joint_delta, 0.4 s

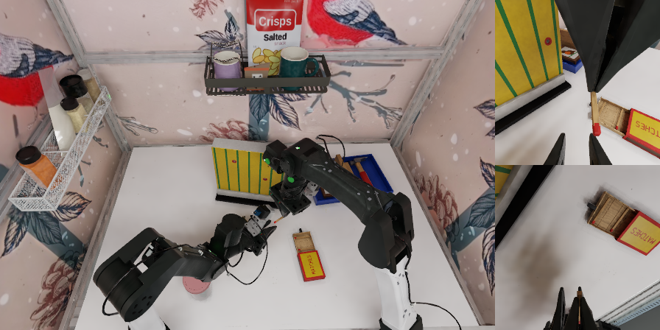R joints 37 122 117 -86 -5 92, 316 -48 154, -7 7 -99, -82 -57 1, 3. L joints -41 97 31 46 11 3, 300 -6 110, 56 -76 -34, -80 -60 2, 24. Camera -121 64 888, 65 0 -76, -2 -100 -1

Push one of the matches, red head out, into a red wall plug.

R501510503510507501497 L497498498499511504499
